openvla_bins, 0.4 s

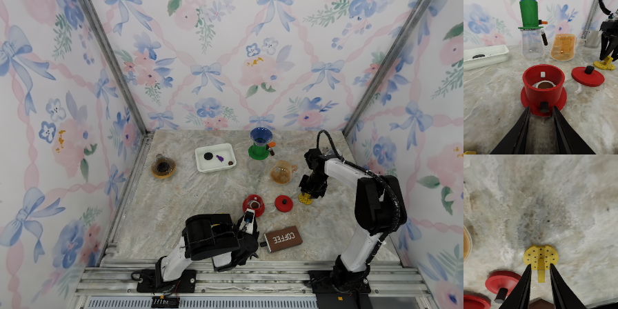R 338 181 941, -1 62 78, 86 40 -31, 28. L 75 260 881, 28 -58 77, 96 24 -17, 33. Camera 879, 1 -63 -78

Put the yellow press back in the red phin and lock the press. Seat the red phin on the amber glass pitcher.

128 128 128 128 128 128 75 128 128 128 128 128 128 93
